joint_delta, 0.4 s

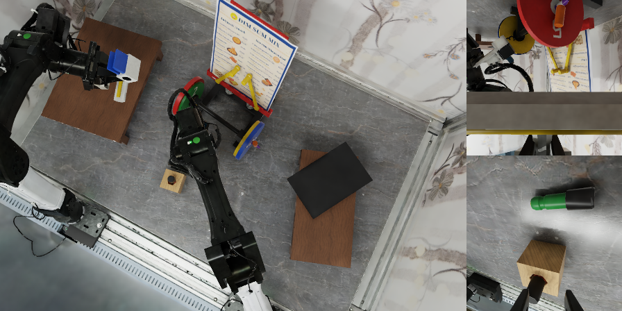R joints 48 128 113 -70 -20 39, 258 71 93, -23 27 -93, 13 -94 -31, 32. L joints 19 104 87 -65 72 -100, 383 277 244, 34 -88 -33, 93 37 -2, 14. Camera 203 -118 1022, 16 9 -98, 46 -89 -1

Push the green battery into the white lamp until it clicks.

R486475474537520271501 L500500500500500500486
